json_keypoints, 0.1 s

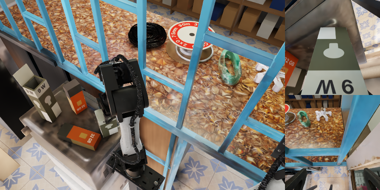R 188 -218 325, 83 -2 -55, -2 -100 0, 94. L 107 397 54, -30 17 -94, -49 -87 0, 56. Camera -231 -22 828, 52 36 -78, 57 -82 0
{"right": {"points": [88.0, -215.6, 391.5, 189.3, -160.7, 325.3, 186.6, -274.6, 324.9]}, "left": {"points": [142.7, 376.3, 167.1, 88.6, 363.7, 54.2, 125.4, 429.6, 54.5]}}

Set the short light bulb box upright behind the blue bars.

{"left": {"points": [142.8, 376.3, 167.1, 90.8, 367.7, 54.3, 123.1, 425.5, 54.4]}}
